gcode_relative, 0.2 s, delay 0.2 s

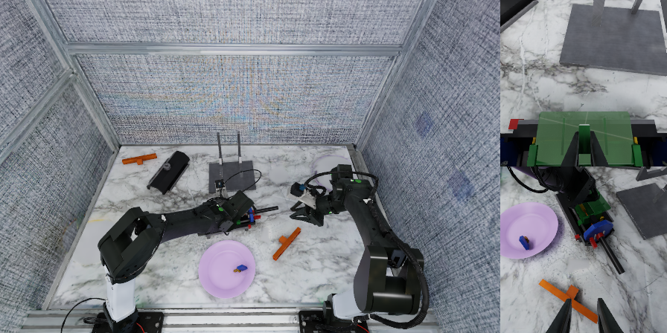R 287 -201 170, 17 73 -66, 97 -23 0, 26. L 366 40 73, 70 16 -70, 22 -98 0, 10. Camera -126 -51 887, 65 -1 -76, -1 -100 1

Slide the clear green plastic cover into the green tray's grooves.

T1 G91 G1 X0.0 Y0.0 Z0.0 A0.0 B0.0 C0.0 S26.2
T2 G91 G1 X-6.5 Y-1.6 Z-1.6 A0.3 B0.3 C-0.5 S7.5
